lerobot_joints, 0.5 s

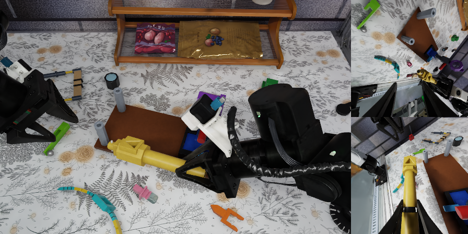R joints 41 66 36 -8 -33 2, 185 -24 149, 14 84 -53, 85 -37 -37, 26. L joints -7 80 73 -75 28 -35, 245 194 189, 8 -48 -87, 40 -78 47, 52. Camera -30 4 590, 59 -2 -81, -2 -100 1
{"right_j1.pos": 40.8, "right_j2.pos": 66.2, "right_j3.pos": 35.5, "right_j4.pos": -7.8, "right_j5.pos": -33.2, "right_j6.pos": 1.7, "right_grip.pos": 27, "left_j1.pos": -7.3, "left_j2.pos": 79.6, "left_j3.pos": 73.4, "left_j4.pos": -75.0, "left_j5.pos": 28.3, "left_j6.pos": -34.8, "left_grip.pos": 55}

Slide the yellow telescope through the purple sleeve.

{"right_j1.pos": 38.3, "right_j2.pos": 62.4, "right_j3.pos": 32.1, "right_j4.pos": -9.1, "right_j5.pos": -38.2, "right_j6.pos": -10.7, "right_grip.pos": 0, "left_j1.pos": -8.6, "left_j2.pos": 81.8, "left_j3.pos": 75.1, "left_j4.pos": -76.6, "left_j5.pos": 29.9, "left_j6.pos": -25.2, "left_grip.pos": 56}
